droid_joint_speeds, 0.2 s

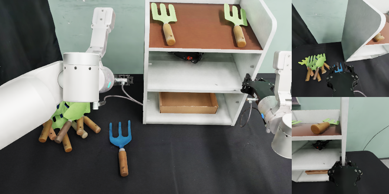R joints 11 13 -27 -111 24 33 -38, 553 -149 216, 98 -5 -21, -5 -100 0, 11. L joints -94 72 95 -118 -118 28 41, 510 241 254, 73 -17 -66, -15 -98 10, 29. Camera 0 197 719, 69 -5 -72, -4 -100 3

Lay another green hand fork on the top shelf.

[0.00, 0.00, 0.00, 0.00, 0.00, 0.00, 0.00, 1.00, 0.07, 0.13, 0.06, 0.10, 0.19, 0.03, -0.28, 0.58]
